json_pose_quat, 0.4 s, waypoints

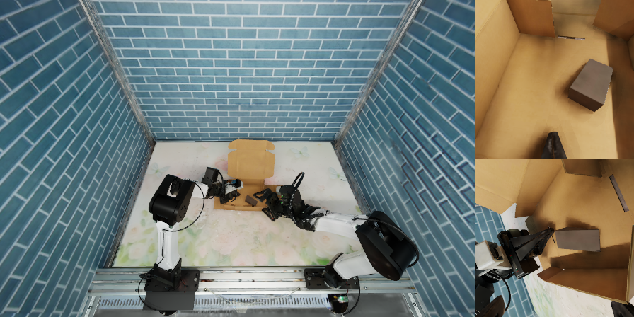R 287 -47 87, 49 66 -57, -36 -45 -82, 91. L 368 53 15, 15 -81 -57, -99 -16 -4, 0. Camera -121 66 888, 64 -1 -77, -1 -100 1
{"right": {"position": [0.287, -0.047, 0.087], "rotation": [0.441, -0.840, 0.285, -0.140], "gripper": 0.091}, "left": {"position": [0.368, 0.053, 0.015], "rotation": [0.288, 0.668, -0.582, 0.363], "gripper": 0.000}}

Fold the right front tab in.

{"right": {"position": [0.293, -0.046, 0.090], "rotation": [0.445, -0.838, 0.282, -0.144], "gripper": 0.092}, "left": {"position": [0.359, 0.062, -0.012], "rotation": [0.273, 0.696, -0.579, 0.325]}}
